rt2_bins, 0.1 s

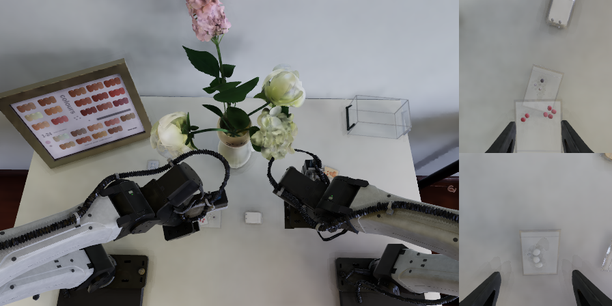R 132 -151 32, 14 -2 -99, 1 -100 2, 73. L 120 112 50, 10 -34 -93, -96 -27 0, 48. Camera -19 27 791, 37 1 -93, 1 -100 0

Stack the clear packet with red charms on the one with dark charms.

0 127 126 127 127 129 126 55 127 129 120 134 131 124 154
